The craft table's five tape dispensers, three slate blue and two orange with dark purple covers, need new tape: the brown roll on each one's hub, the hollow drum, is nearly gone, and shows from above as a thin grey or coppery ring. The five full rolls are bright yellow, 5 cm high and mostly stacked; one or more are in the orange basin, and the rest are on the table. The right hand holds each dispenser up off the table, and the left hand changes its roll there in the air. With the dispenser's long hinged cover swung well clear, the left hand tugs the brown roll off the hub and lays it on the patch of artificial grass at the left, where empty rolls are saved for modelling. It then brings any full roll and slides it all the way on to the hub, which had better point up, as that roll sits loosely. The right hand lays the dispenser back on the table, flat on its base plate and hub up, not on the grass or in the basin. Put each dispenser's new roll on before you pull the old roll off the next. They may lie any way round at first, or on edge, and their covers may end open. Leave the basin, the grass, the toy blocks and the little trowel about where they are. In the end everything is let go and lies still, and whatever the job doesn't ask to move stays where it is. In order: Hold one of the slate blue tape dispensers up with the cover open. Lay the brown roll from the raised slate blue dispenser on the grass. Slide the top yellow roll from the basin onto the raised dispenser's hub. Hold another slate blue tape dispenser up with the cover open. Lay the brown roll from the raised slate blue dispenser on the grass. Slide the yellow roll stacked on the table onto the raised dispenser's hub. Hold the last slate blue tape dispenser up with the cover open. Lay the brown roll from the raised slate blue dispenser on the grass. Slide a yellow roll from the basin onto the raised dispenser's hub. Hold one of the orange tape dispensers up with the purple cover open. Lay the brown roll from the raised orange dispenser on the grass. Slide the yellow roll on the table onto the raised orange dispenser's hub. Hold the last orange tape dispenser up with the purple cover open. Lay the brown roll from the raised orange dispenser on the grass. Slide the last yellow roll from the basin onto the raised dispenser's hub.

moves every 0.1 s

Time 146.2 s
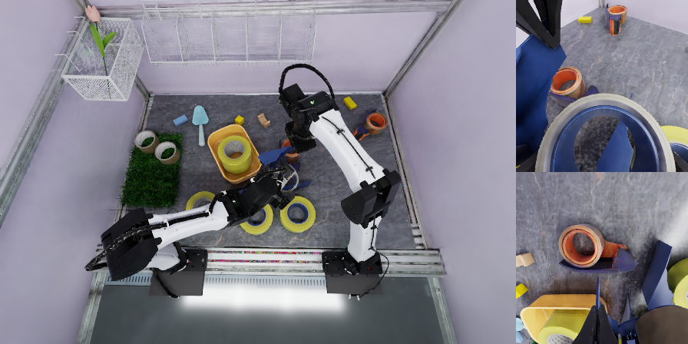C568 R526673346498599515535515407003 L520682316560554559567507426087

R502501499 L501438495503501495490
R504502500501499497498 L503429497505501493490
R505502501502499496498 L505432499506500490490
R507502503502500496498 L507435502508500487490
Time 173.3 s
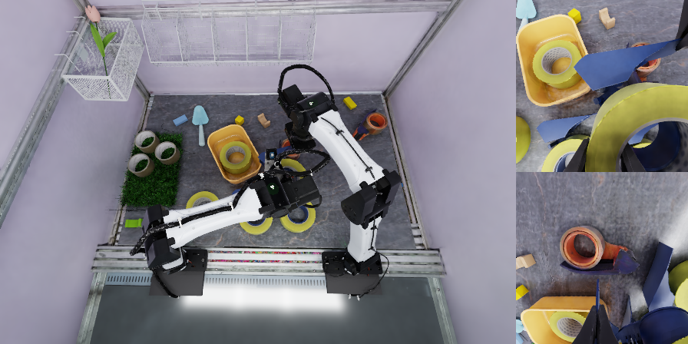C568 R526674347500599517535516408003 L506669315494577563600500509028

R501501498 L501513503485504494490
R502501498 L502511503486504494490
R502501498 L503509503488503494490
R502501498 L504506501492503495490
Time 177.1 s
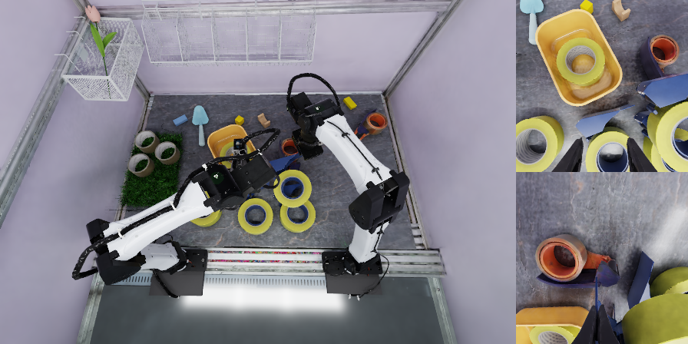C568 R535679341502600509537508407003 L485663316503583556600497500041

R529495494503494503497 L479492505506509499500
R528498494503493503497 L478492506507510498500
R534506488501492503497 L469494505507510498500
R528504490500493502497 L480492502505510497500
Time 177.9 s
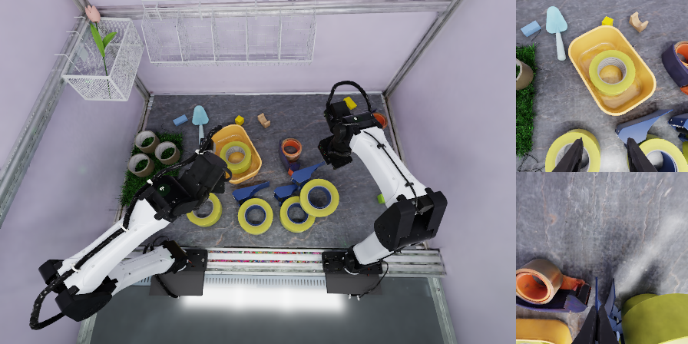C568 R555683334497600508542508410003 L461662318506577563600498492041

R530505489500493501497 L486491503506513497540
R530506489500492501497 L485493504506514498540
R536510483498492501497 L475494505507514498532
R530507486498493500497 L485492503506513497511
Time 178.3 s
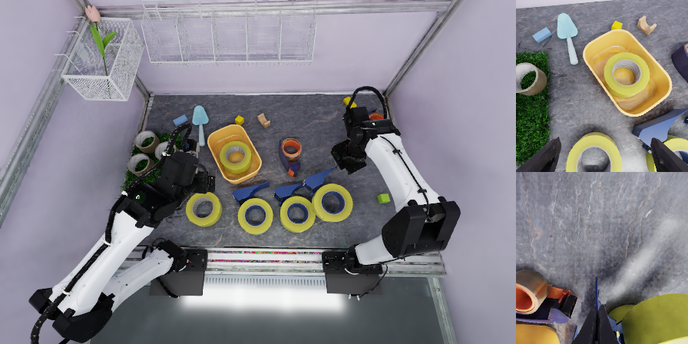C568 R566685331495600506545508411003 L450662319509575566599499488088

R523509490498493500497 L488490504507516497506
R518513492498493500497 L485491505508517497500
R518517490496493501497 L476493506508516498500
R515519491496495501497 L475490505510518498500
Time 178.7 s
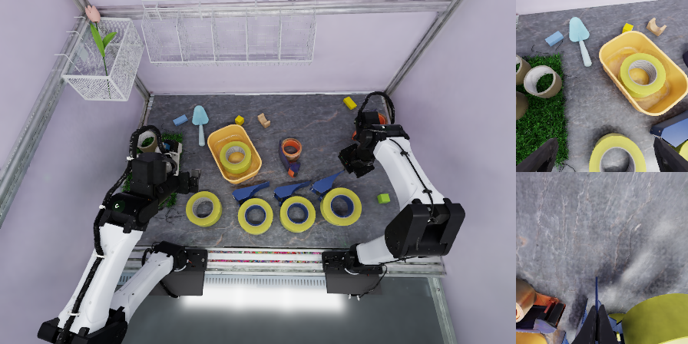C568 R571689329494600504549507413003 L437662320511573568599499485091

R510518494496496500497 L479487507511521498500
R504520496495496500497 L481488507512522498500
R502524497494497500497 L497488506510521498500
R502531496492498500497 L512489506509520498500
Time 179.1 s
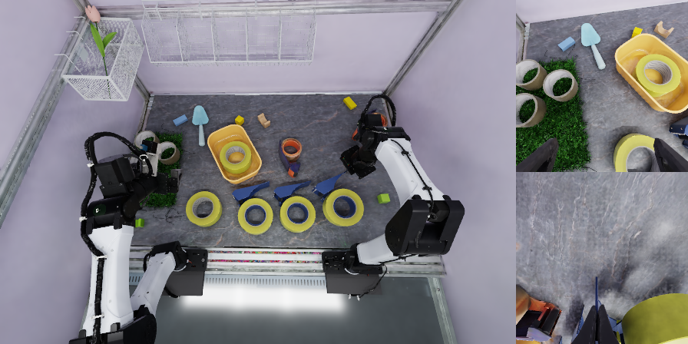C568 R573693329493600503551507414003 L426661320516570570598499479091

R502535495491498500497 L520490506507517498500
R502535494491499499497 L516490506507513498500
R503533494493499499497 L513491506506509498500
R503532494495499499497 L511491506505508498500
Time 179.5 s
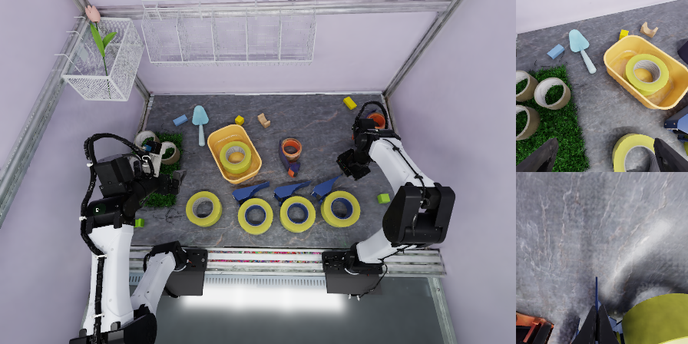C568 R572702329492600499551503414003 L429660321522568570595500470091

R503524493495499499497 L509493505504506498500
R503517493495499499497 L506494504503504498500
R503510493496499499497 L503495502503502499500
R503508491495500499497 L501496501
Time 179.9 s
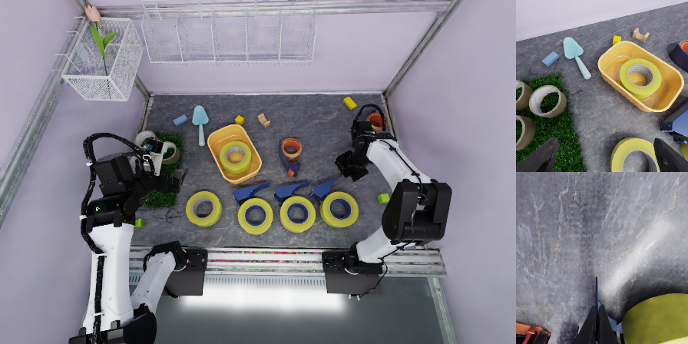C568 R572705330492600499552503414003 L431659322527565571594499466091

R503508491495500499497 L500498500
R503509491495500499497
R503508491495500499521
R503507492496500499521
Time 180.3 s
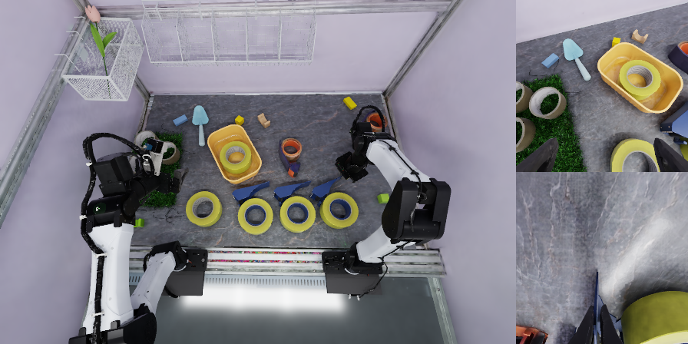C568 R572706328491599496551501414014 L431658322527565571594499465091

R503504495498499498517
R503504500
R503502503
R502502504
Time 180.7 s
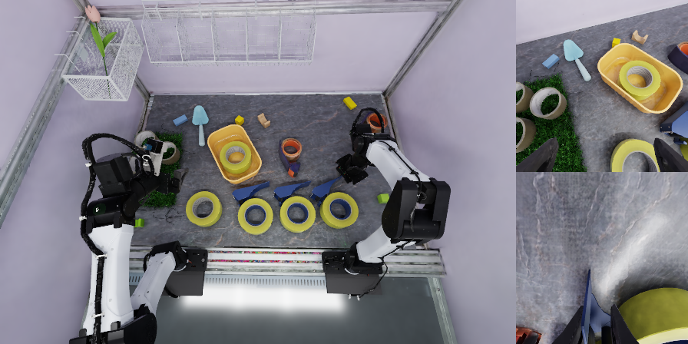C568 R572706326491599493552499414023 L431658322527565572594499465091

R503486505
R503474505
R502465505
R502469505
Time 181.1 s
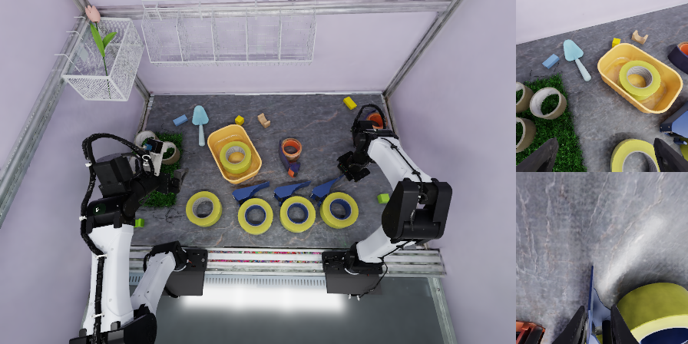C568 R573702328492599493552498415023 L431658322527565572594499465091

R501470501
R501471499
R502469501
R502470503503500500500
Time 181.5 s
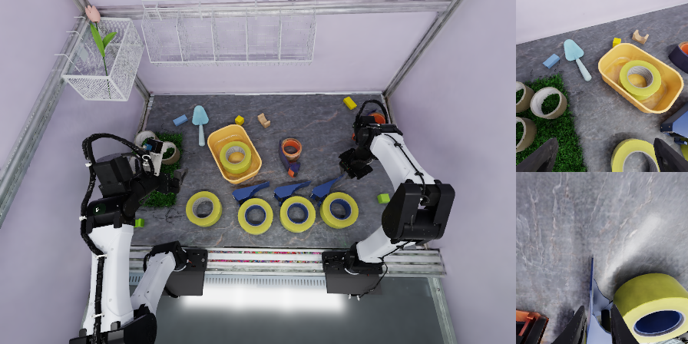C568 R573697327492599491552497415023 L431658322526565572594499466091

R502473502503500500500
R502475501503501500500
R501477500503501500500
R501477501504501500500
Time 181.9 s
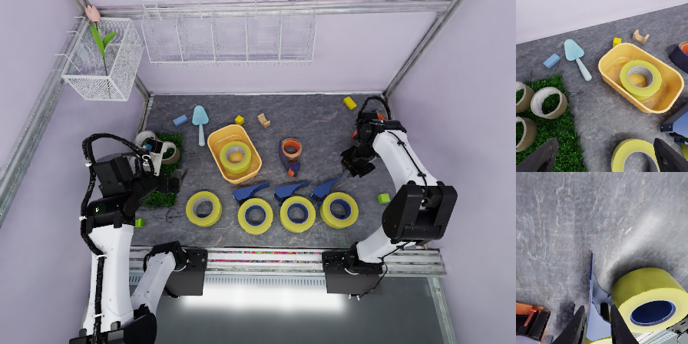C568 R573694327492599490552496415023 L431658322526565572594500466091

R501476502504500500500
R501478503505500500500
R501481503505500500500
R501484502504501500500
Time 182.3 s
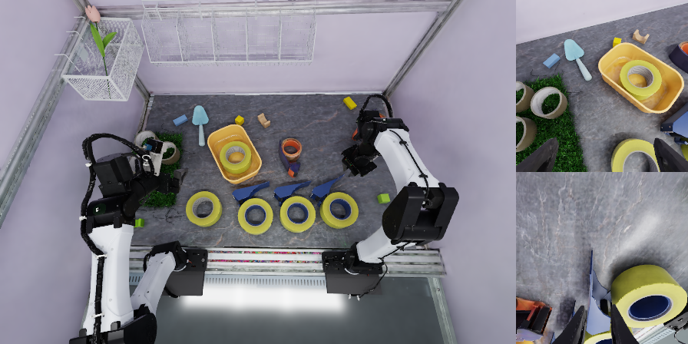C568 R573692327492599490552496415023 L431658322526565572594500466091

R500485503504501500500
R500485503505501500500
R500487503505501500500
R500492502503501499500
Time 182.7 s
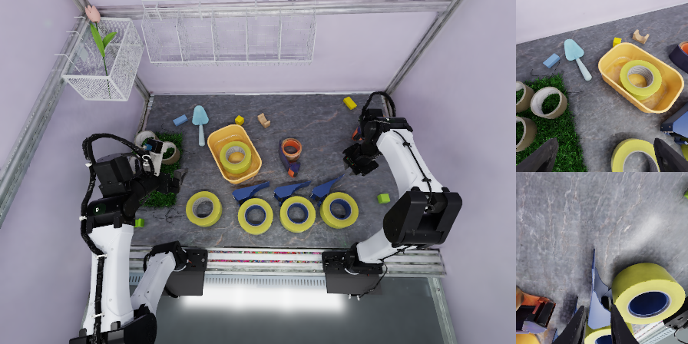C568 R573688328492599494552499415023 L431658322526565572594500466091

R500497502
hold
R500503500
R500503500
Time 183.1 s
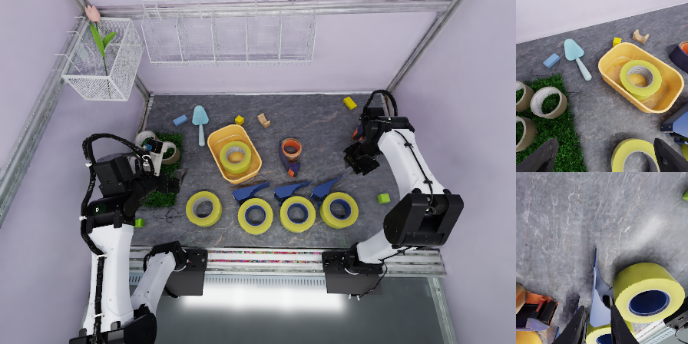C568 R573687328492600495552500415023 L431658322526565571594499466091

R500503500
R500503500
R500503500
R500503500
R500503500
R500503500
R510503512502495499509
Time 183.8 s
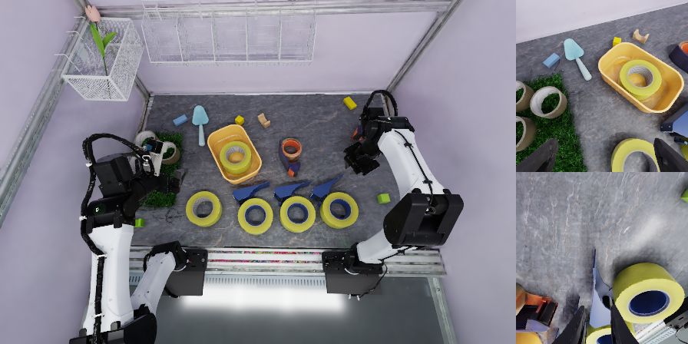C568 R574688328493600495552499414025 L431658322526565571594499466091

R519504524506490497509
R524503532509487495505
R528501538512485494500
R529499541513483493500
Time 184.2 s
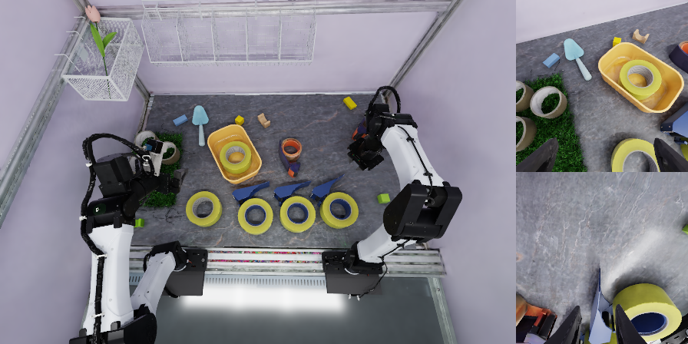C568 R580690335497600499559501419031 L431658322526565571594499466091

R528499540513483494500
R529500542513482493500
R529500543513481493500
R528499542513482493500
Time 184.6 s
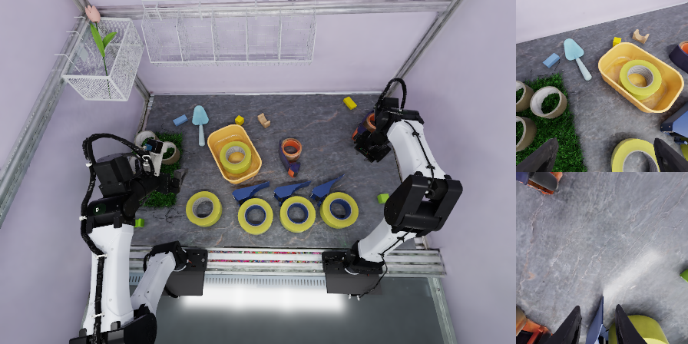C568 R589691344501600508570505429031 L431658322526565571594499466091

R529499543514481493500
R530498544514481492500
R528498544514482493500
R529498546514482492500
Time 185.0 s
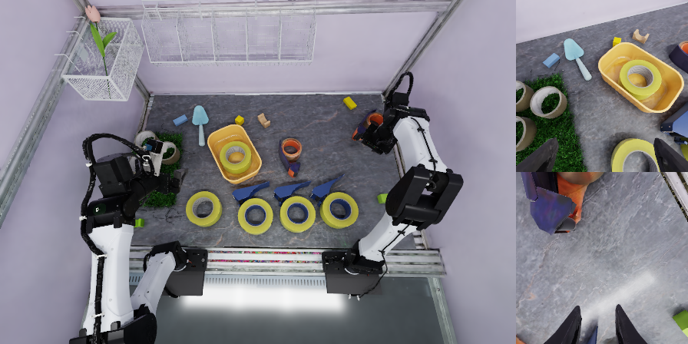C568 R598693354505598517580506440031 L431658322526565571594499466091

R529497547515481492500
R527496545515482493500
R528496546515481493500
R528495548516481493500
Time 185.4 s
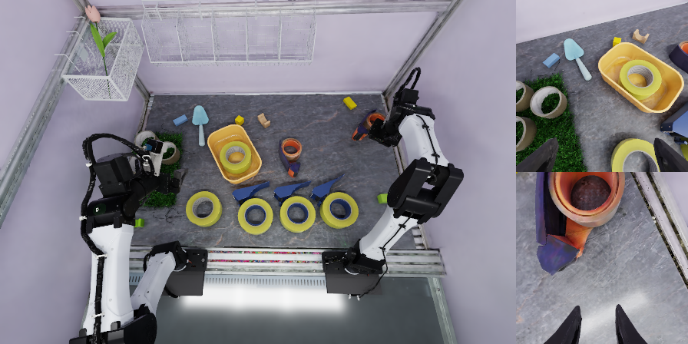C568 R608694364509596527588505453031 L431658322526565571594499466091

R525495547515481494500
R525495548516481494500
R524494548516480494500
R522493546516481494500
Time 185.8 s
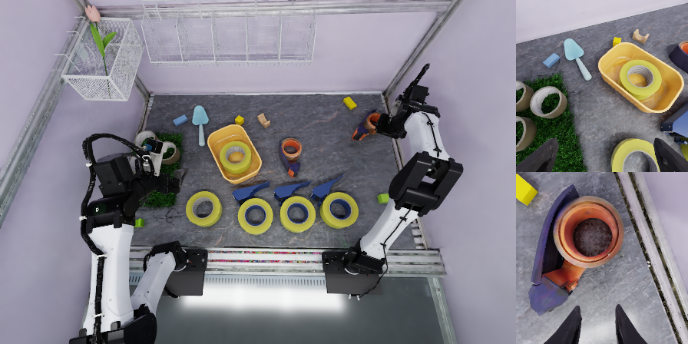C568 R617696374509592537594504466031 L431658322526565571594499466091

R515492536513485496500
R512491532512487496500
R510491530511488497500
R510491530511488497500
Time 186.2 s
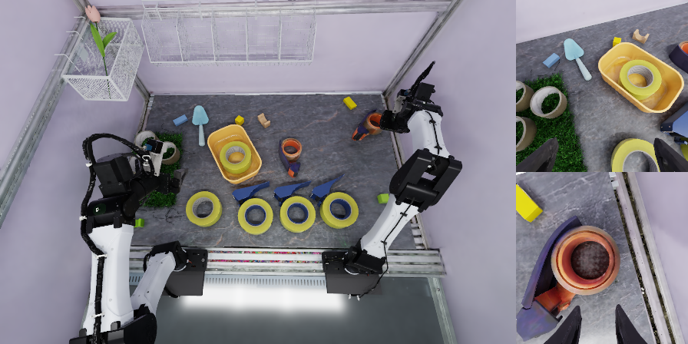C568 R621697381509590543597502476031 L431658322526565571594499466091

R510493527511489497500
R509493523510491498500
R507492521509492498500
R506491522509492498500
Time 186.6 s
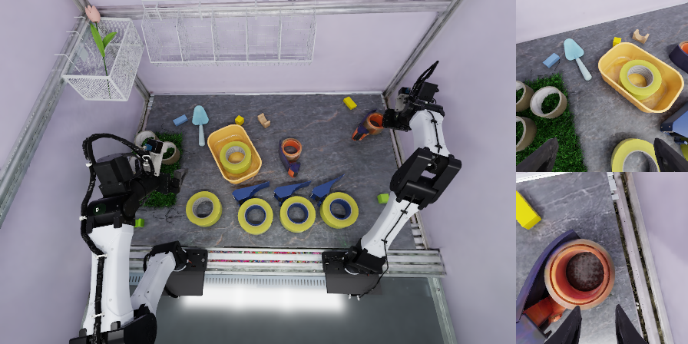C568 R624697384508588547598501481031 L431658322526565571594499466091

R506491521509492499500
R506492521509493499500
R506493518508494499500
R503492516508494499500
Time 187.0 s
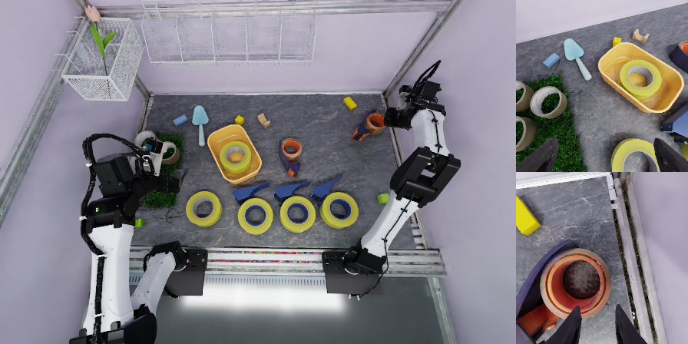C568 R626697386507587549599500485031 L431658322526565571594499466091

R501492514507495500500
R500491514507496500500
R501491513507496500500
R501492512507496500500
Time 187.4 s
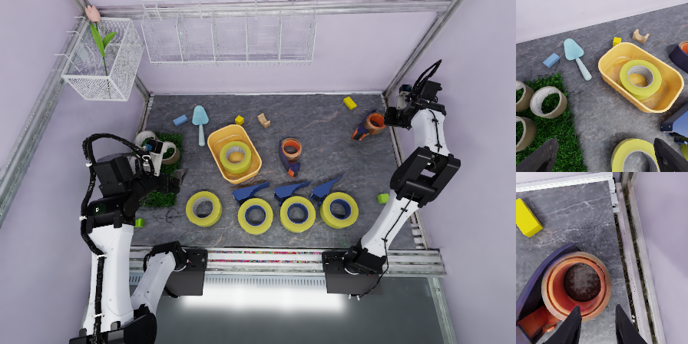C568 R626697388506586551599500487031 L431658322526565571594499466091

R501493510506497500500
R501495507504498500500
R500497505
R500499502
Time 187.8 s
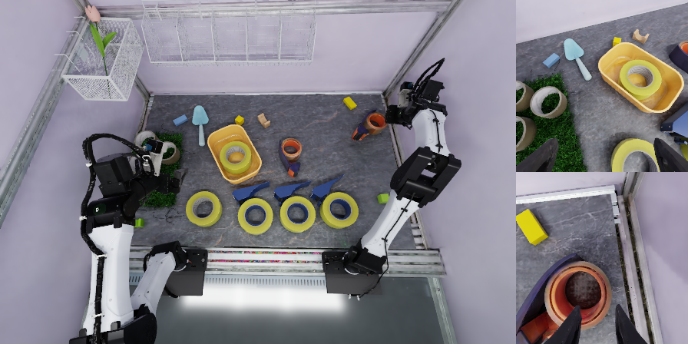C568 R626695390505584555599501489031 L431658322526565571594499466091

hold
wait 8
R504505499
R509508499
R507517502
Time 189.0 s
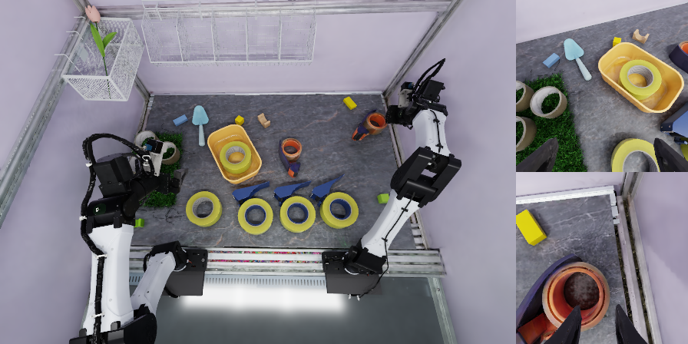C568 R627696390505584554599501489031 L431658322526565571594499466091

R503523506
R498523509501498500500
R497517508
R497516506
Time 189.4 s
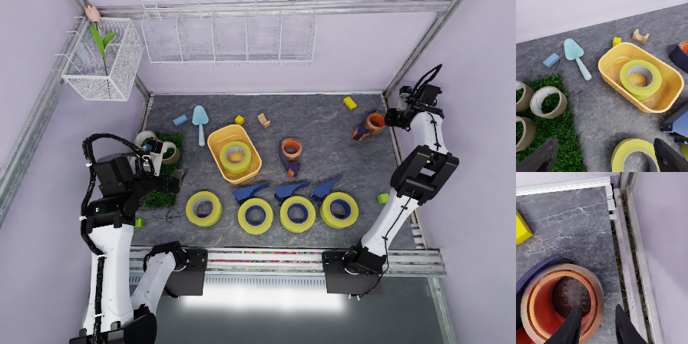C568 R629702391506584554599501488031 L431658322526565571594499466091

R497515506
R496516505
R496517504
R495516503
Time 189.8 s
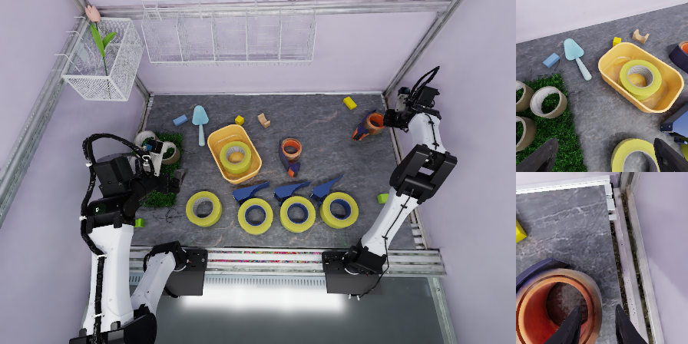C568 R630705392506583555599500488031 L431658322526565571594499466091

R496515503
R496515503
R495513503
R495511502
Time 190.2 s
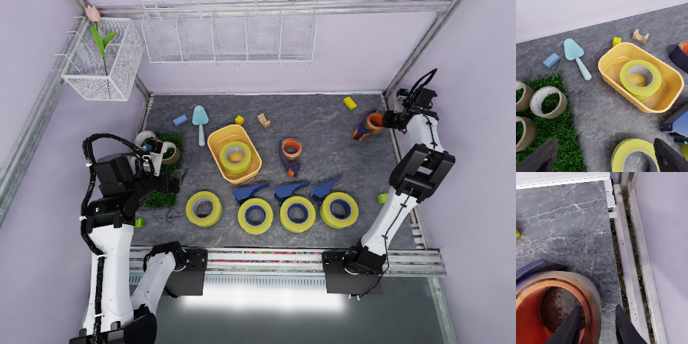C568 R630707393506583555599501488031 L431658322526565571594499466091

R495508501
R495506501
R495506501
R495506500
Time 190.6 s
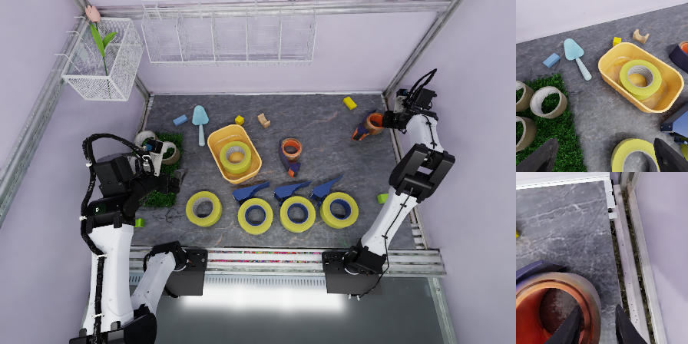C568 R630708393506583555599500488031 L431658322526565571594499466091

R495506500
R495505500
R496503501
R497501501
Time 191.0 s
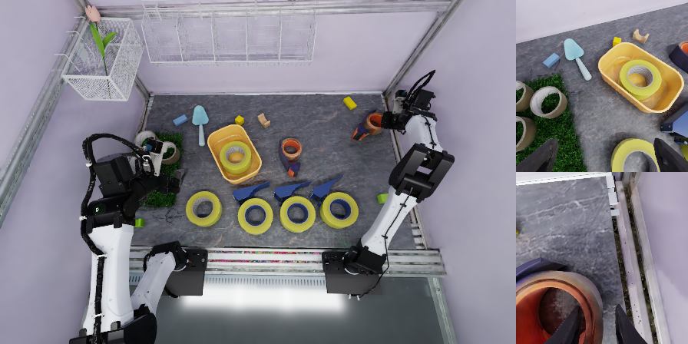C568 R629709393505583555599501489031 L431658322526565571594499466091

R497501500
hold
hold
hold
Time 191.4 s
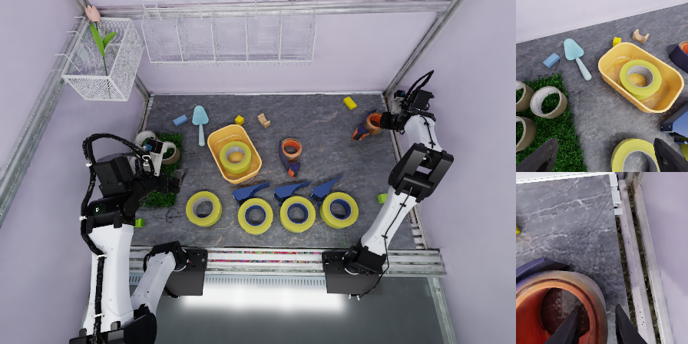C568 R629710393505584555599501489031 L431658322526565571594499466091

hold
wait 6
R501498500500500500468
R501498500500500500468
R501500498499501500484
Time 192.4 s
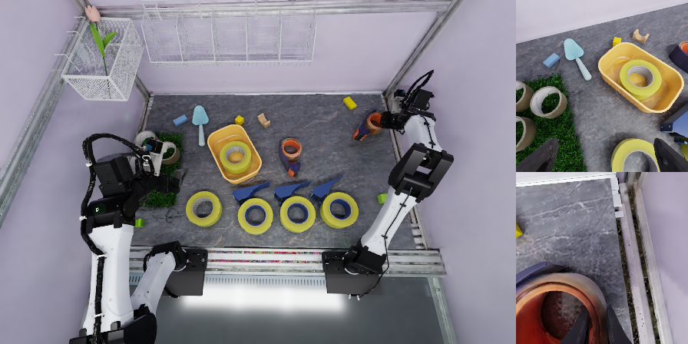C568 R629709394505583556599501490016 L431658322526565571594499466091

R501500498499501500485
R501501498499501500485
R500476498
R500452498
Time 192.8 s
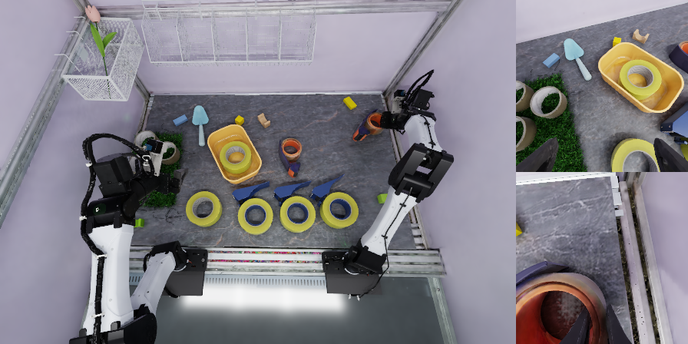C568 R628708393504584554599501490015 L431658322526565571594499466091

R490448489499507499490
R482450484501513498490
R476463477500515498490
R471465477502518498490
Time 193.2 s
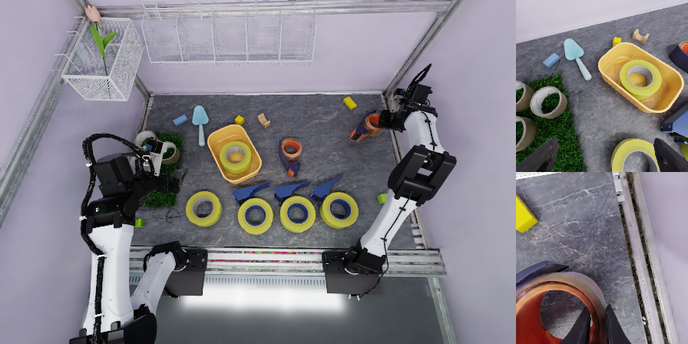C568 R622702386509588547598500481015 L431658322526565571594499466091

R474465479505521496490
R481466481507522496490
R483465483509523495490
R483465484510524494490
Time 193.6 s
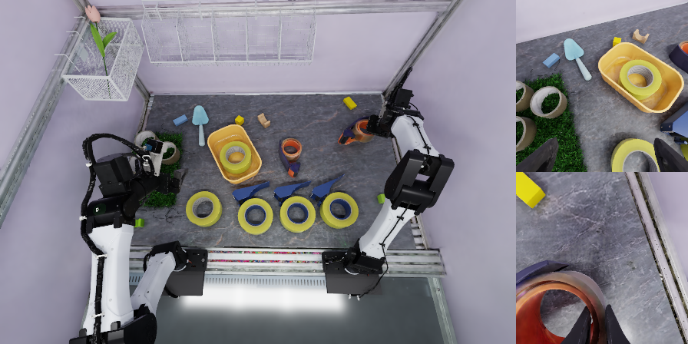C568 R611701376518590540594497466013 L431658322526565571594499466091

R485466485510523494490
R482466484510524494488
R481467483510525495488
R484470481509524495488
